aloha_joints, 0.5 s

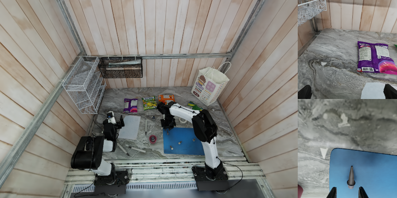R joints 36 122 93 -67 -4 32, 299 -76 44, -15 0 -99, 6 -100 -1, 29. L joints -1 89 14 62 -5 -4, 375 315 119, 97 7 -23, 8 -100 5, 94. Camera -117 61 905, 64 -1 -76, -3 -100 -2
[-0.014, 1.546, 0.251, 1.079, -0.085, -0.063, 1.00, 0.620, 2.136, 1.618, -1.161, -0.074, 0.553, 0.31]

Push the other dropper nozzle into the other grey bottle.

[-0.014, 1.546, 0.251, 1.079, -0.085, -0.063, 1.00, 0.618, 2.145, 1.634, -1.209, -0.077, 0.562, 0.32]
